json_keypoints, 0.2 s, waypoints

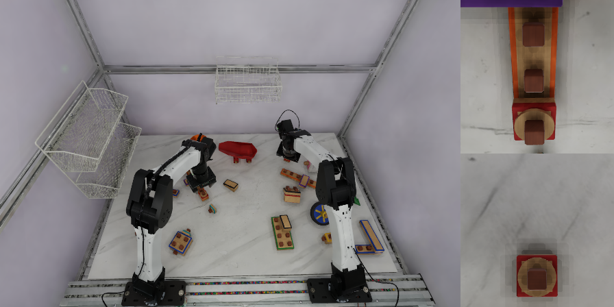R 552 -234 58, 41 -23 -88, -46 -89 1, 55. L 363 164 77, 0 0 -100, 50 -87 0, 55. Camera -127 62 878, 65 -1 -76, -2 -100 0
{"right": {"points": [501.9, -206.7, 164.0, 569.1, -200.8, 57.9, 534.3, -267.3, 58.7]}, "left": {"points": [363.3, 164.1, 196.5, 381.8, 131.7, 76.4, 344.5, 197.1, 76.6]}}

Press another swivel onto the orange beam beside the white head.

{"right": {"points": [501.7, -205.3, 171.8, 572.3, -199.7, 67.9, 537.2, -266.4, 67.8]}, "left": {"points": [363.0, 164.3, 195.9, 381.7, 131.8, 75.8, 344.4, 197.2, 76.0]}}
